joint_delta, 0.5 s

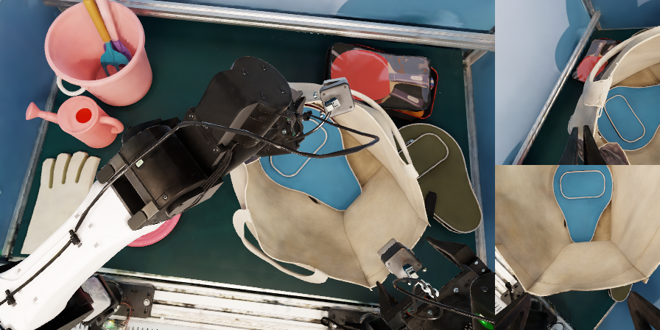R joints 27 52 86 -91 4 -28, 147 -240 311, 51 18 -84, 72 -61 31, 97. L joints -45 105 125 -52 -6 31, 366 -43 382, 67 -52 -53, -74 -45 -49, 7. Camera 150 7 803, 25 2 -97, 11 -99 1

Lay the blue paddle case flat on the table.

R521531533576506504501 L501493499505500504493
